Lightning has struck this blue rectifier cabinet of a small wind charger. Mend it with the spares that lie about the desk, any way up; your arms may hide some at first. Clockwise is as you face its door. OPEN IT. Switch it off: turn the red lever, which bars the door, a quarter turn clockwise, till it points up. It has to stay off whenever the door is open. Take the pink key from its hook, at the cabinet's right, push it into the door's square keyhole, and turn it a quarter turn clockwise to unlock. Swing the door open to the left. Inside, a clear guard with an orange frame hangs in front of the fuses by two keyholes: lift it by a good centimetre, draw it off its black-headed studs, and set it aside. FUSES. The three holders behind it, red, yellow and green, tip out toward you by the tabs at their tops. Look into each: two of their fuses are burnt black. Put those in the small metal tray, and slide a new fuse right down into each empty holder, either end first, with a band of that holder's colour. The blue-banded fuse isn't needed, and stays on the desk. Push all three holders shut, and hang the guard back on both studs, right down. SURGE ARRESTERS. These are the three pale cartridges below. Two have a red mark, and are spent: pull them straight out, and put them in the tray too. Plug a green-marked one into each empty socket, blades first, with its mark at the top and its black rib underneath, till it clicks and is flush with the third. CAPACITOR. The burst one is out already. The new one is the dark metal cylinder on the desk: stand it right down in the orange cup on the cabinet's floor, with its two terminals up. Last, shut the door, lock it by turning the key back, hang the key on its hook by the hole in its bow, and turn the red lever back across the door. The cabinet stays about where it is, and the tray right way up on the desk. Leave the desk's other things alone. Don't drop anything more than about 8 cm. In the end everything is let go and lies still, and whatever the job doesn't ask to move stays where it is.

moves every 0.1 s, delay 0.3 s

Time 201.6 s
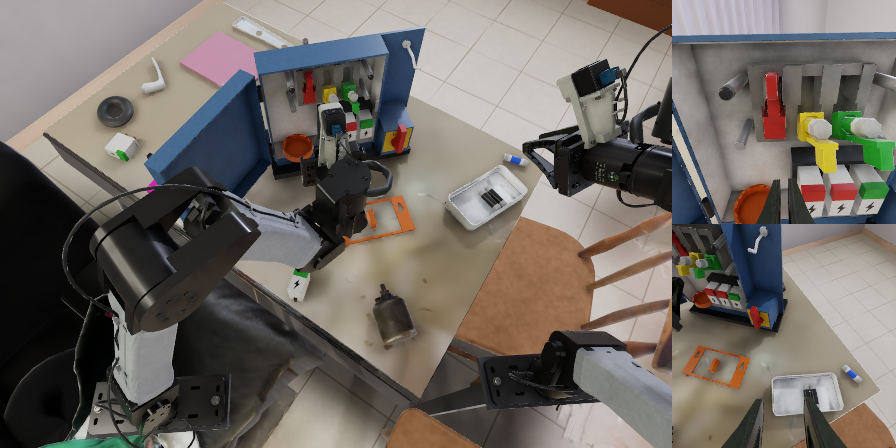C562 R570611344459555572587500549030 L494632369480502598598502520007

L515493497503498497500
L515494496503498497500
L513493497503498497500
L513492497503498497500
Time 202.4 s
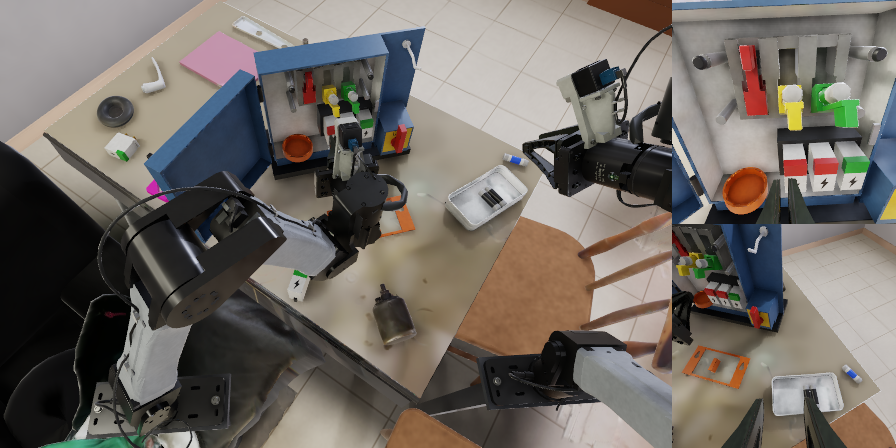C562 R570611344459555572587500549030 L499636367479502598598503521007

L506489499503499497500
L507488499503499496500
L506488499503499497500
L505491499502499498500
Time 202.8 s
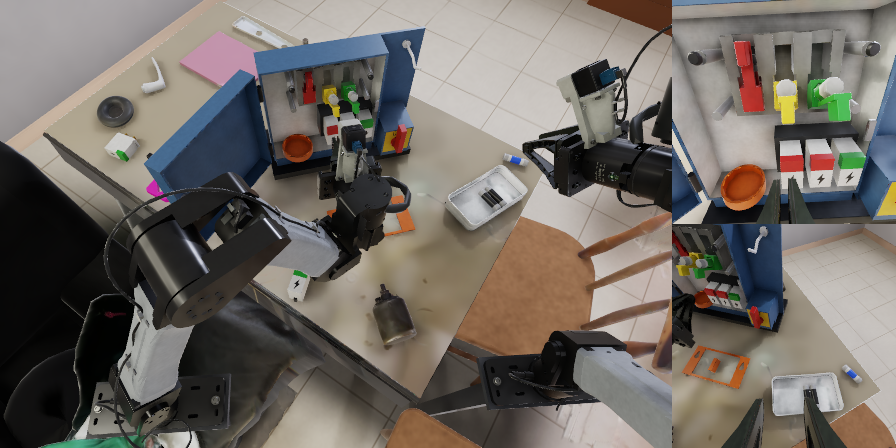C562 R570611344459555572587500549030 L500636366479502598598504521007

L503495499
L501497499
hold
hold
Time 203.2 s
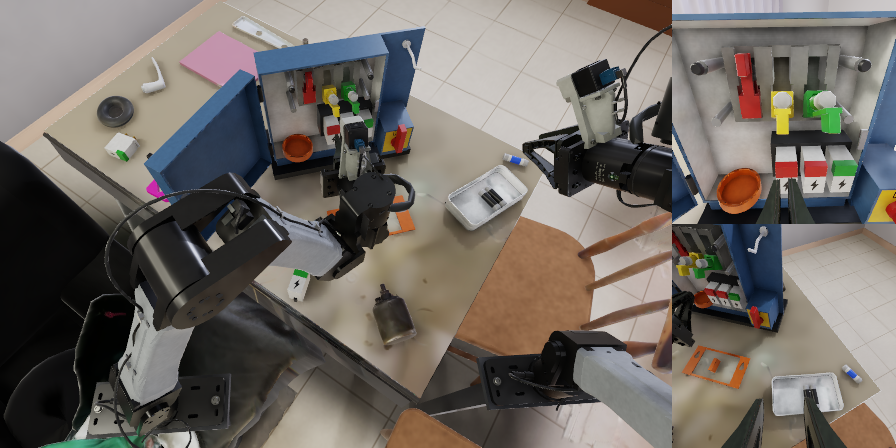C562 R570611344459555572587500549030 L502634366478501598598501522007

hold
L497498511
L493496522
L492496529
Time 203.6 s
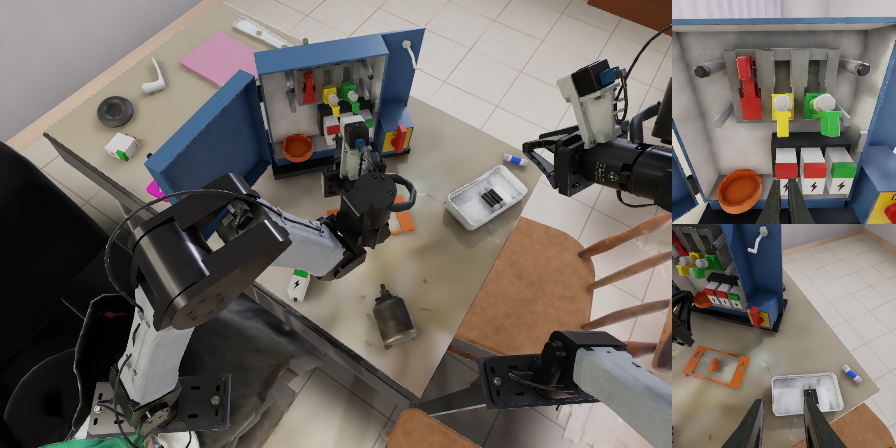C562 R570611344459555572587500549030 L502634366478500597597500522007

L489498532
L492491525
L497482517
L499473512
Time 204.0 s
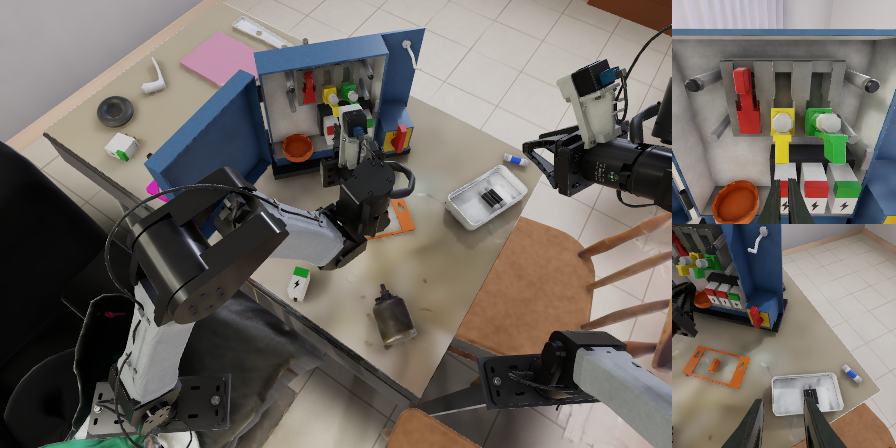C562 R570611344459555572587500549030 L500631371476500597597499524007

L497463511502502498500
L493455515504501496500
L491448520505501494500
L489450521506501493500
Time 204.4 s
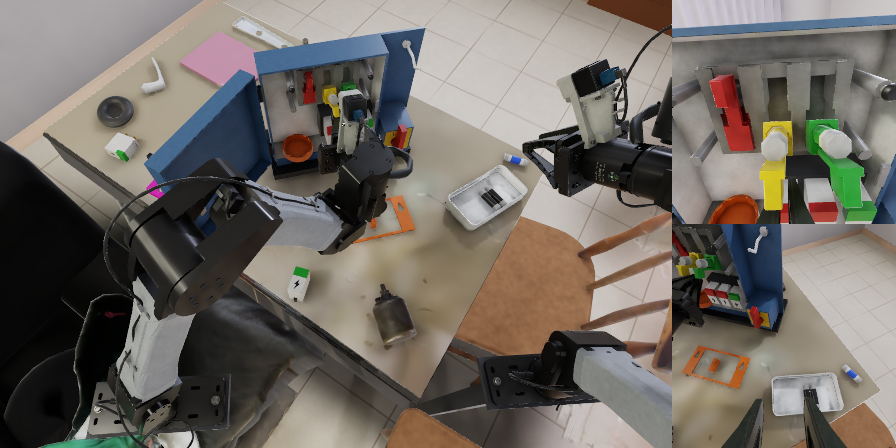C562 R570611344459555572587500549030 L500631376477503597597505523007

L489456519507502493500
L489464517506502494500
L489466519506501494500
L489467517506501494500
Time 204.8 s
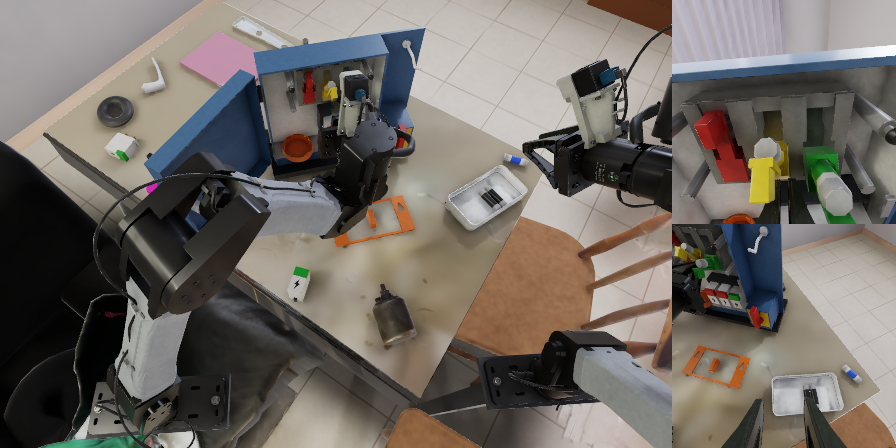C562 R570611344459555572587500549030 L500627381477504597597507523007

L491469514505502494500
L491477509504501496500
L490477510504501496500
L495487499504501496500
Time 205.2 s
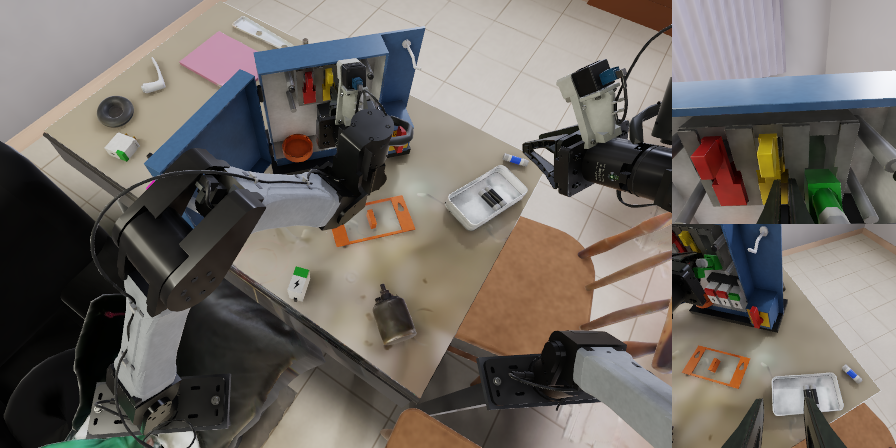C562 R570611344459555572587500549030 L499624383477503597597504523007

L499496488504501496500
L499501486503501497500
L500513477
L504519467
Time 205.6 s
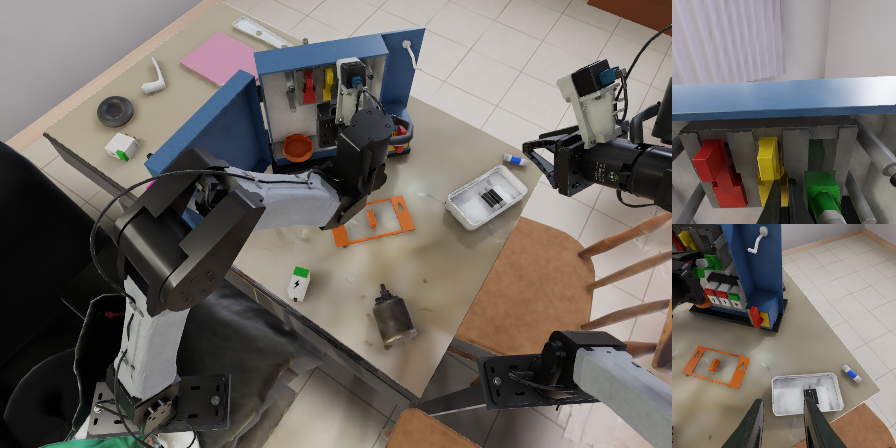C562 R570611344459555572587500549030 L499622383477501597597502523007

L504521464
L500515473
L502512483
L505511490
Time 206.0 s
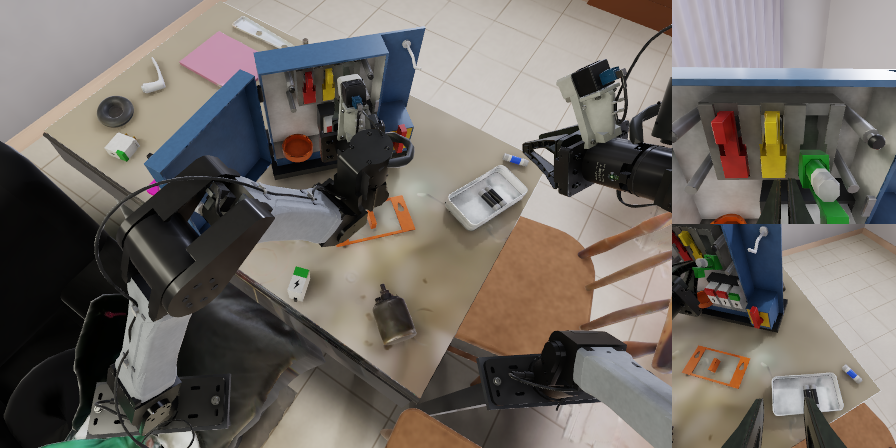C562 R570611344459555572587500549030 L502626376479499598598498521007

L509513491
L507513495498499502500
L506509497
L506504498
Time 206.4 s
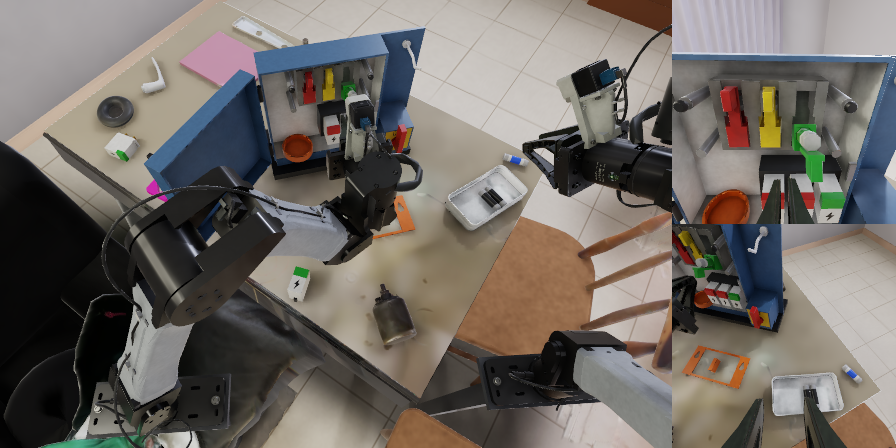C562 R570611344459555572587500549030 L504627371478499598598498522007

L507505498
L508507498
L507507498
L507506498
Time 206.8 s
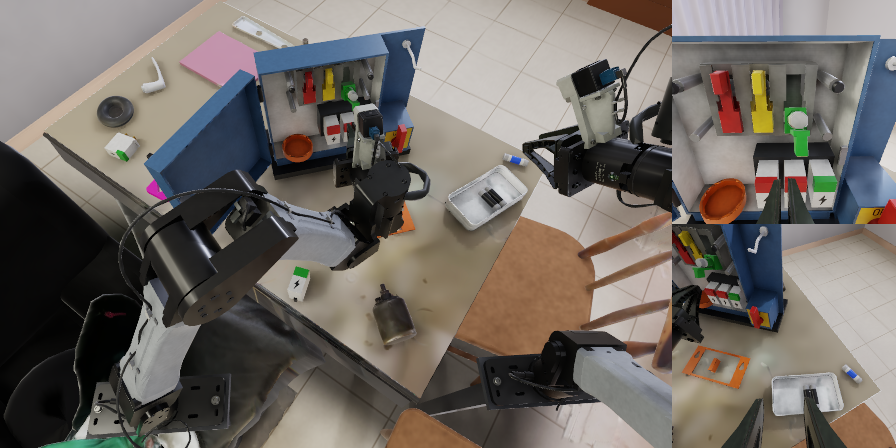C562 R570611344459555572587500549030 L507631369478500598598500522007

L506505498
L504504499
L501503500
hold
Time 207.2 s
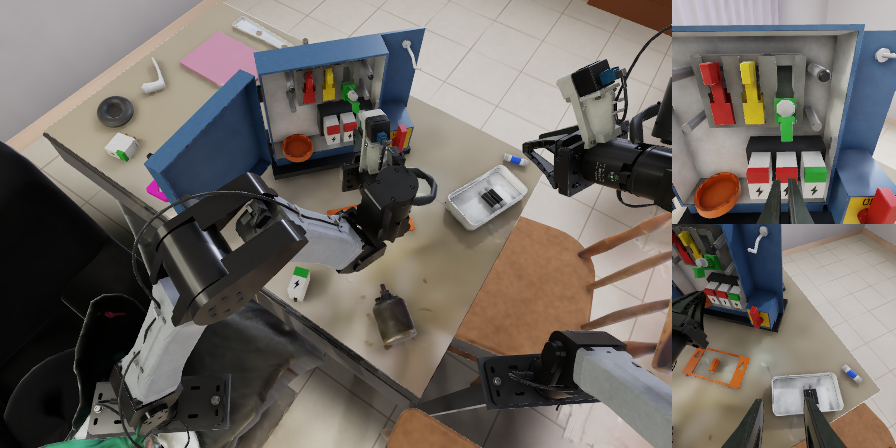C562 R570611344459555572587500549030 L509633368478500598598500522007

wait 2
L496500511
L492498522
L491496529
L489497533
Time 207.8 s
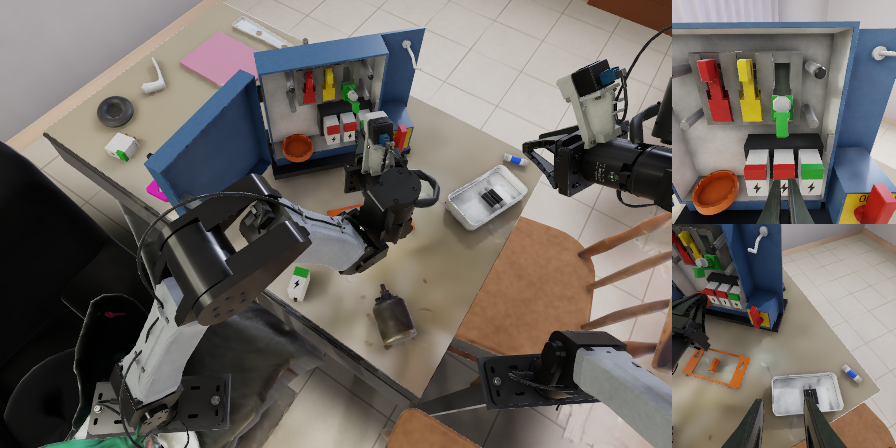C562 R570611344459555572587500549030 L510633368478500597597500522007

L492489526
L497481518
L499472512500503499500
L498463510501503497500
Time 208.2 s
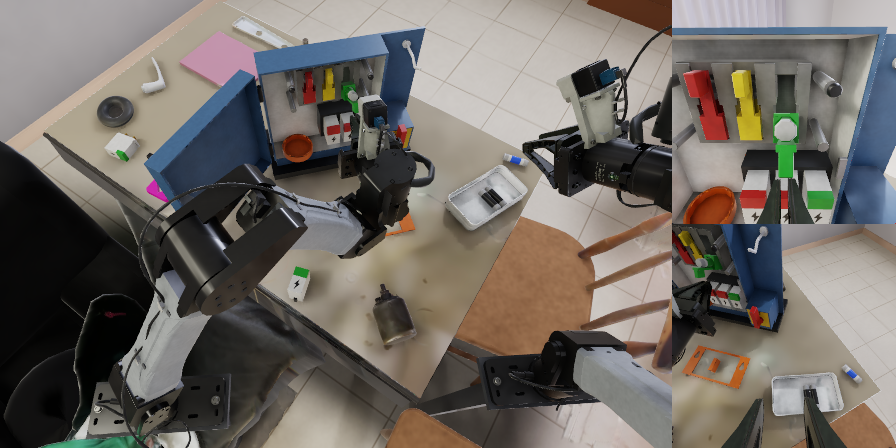C562 R570611344459555572587500549030 L508631375475500597597500525007

L493455515503502496500
L491448519505501494500
L489449521506501492500
L488454520507501492500
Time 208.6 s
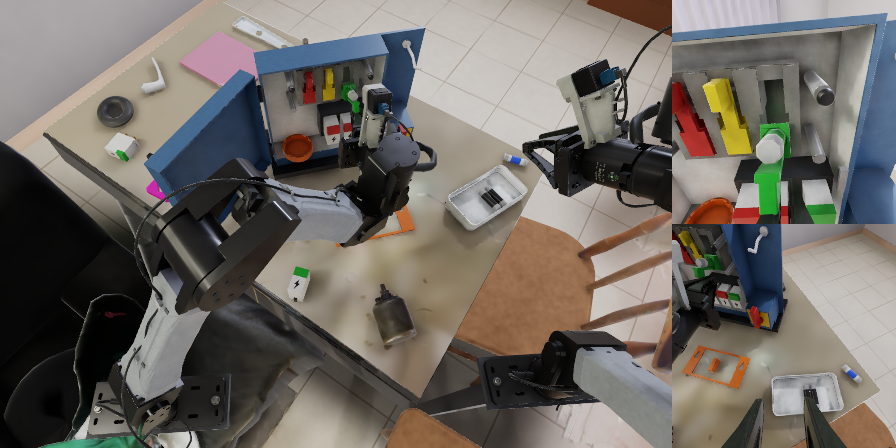C562 R570611344459555572587500549030 L508631379477504597597508523007

L488462517506501493500
L488464519506501493500
L489465517506501493500
L489468514506501493500
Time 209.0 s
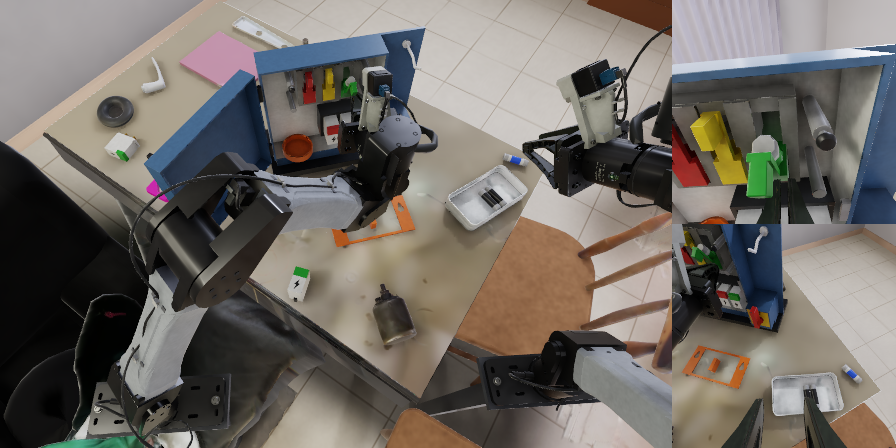C562 R570611344459555572587500549030 L508627383477504597597508523007

L489474511504501495500
L489477509504501495500
L493486498504501495500
L497494489504501495500
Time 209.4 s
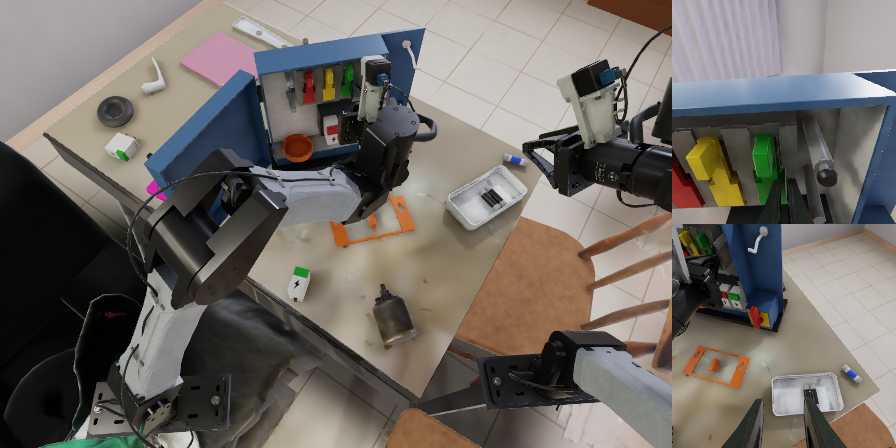C562 R570611344459555572587500549030 L508624385477503597597505522007

L498501485502501497500
L497509480
L500508478
L500505478
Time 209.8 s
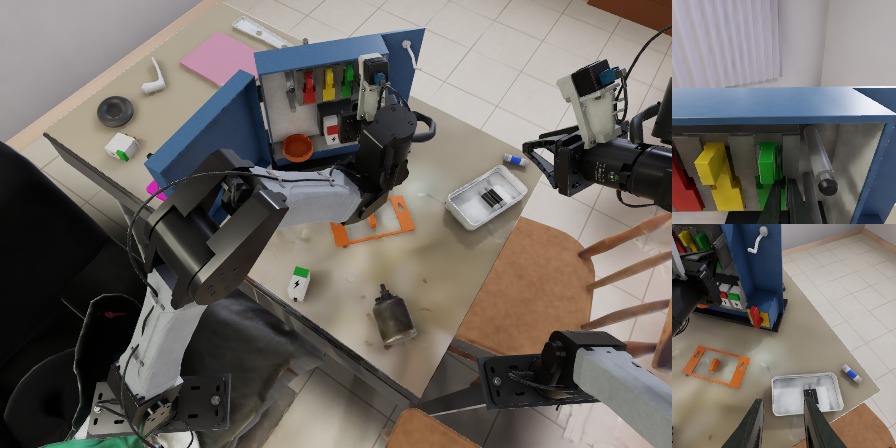C562 R570611344459555572587500549030 L508622385478500597597500522007

L497501481
L495500484
L494498486
L495497487
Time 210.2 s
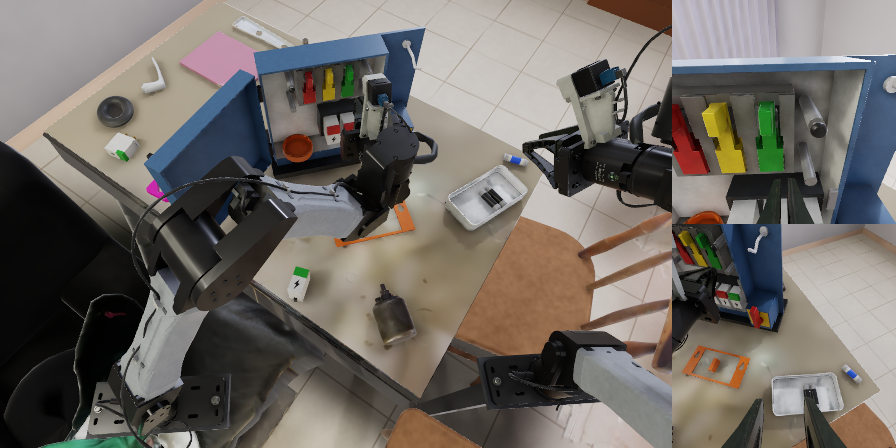C562 R570611344459555572587500549030 L510627380479501598598501521007

L495497487
L495497487
L495497488
L494495491
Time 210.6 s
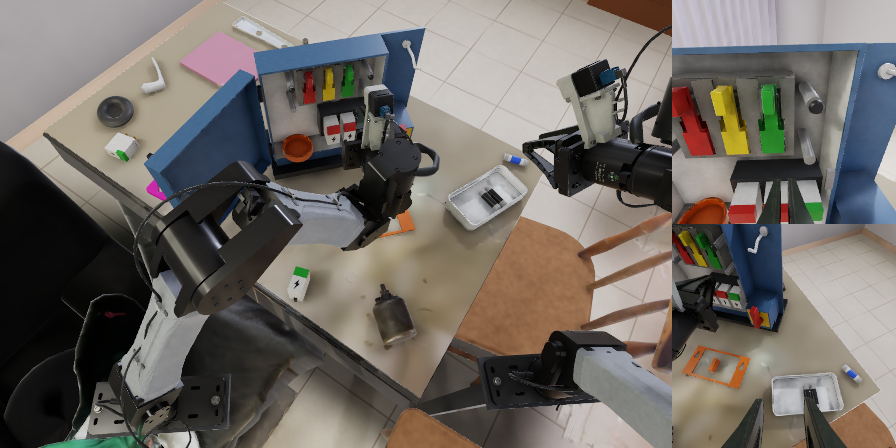C562 R570611344459555572587500549030 L510629377479501598598502521007

L494494493
L493493494
L494493494
L494493495
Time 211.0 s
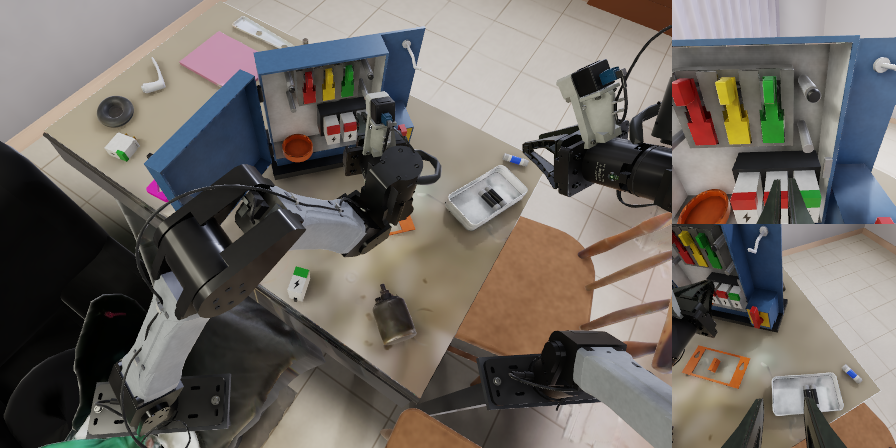C562 R570611344459555572587500549030 L511630374478501598598502522007

L494493495
L495492496
L497492497
L499496499
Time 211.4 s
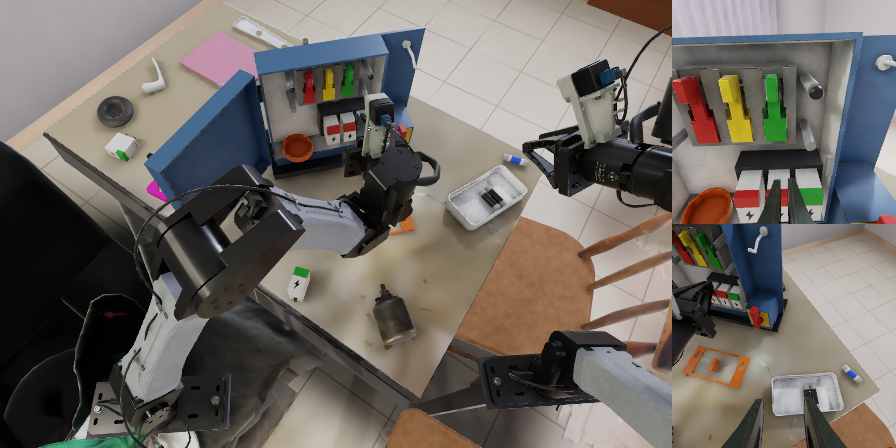C562 R570611344459555572587500549030 L510630374478501598598502522007

hold
L500502500
hold
hold
